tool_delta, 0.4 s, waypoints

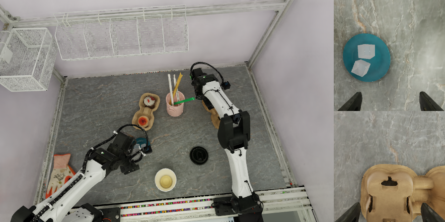R 230 842 472, 48 86 19, 37 1 -93, 77. L -162 817 160, 23 95 20, 34 11 -93, 73. Camera 895, -2 90 43, 100 2 0

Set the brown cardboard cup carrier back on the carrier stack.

R502499509500502501501 L500500500500500500501
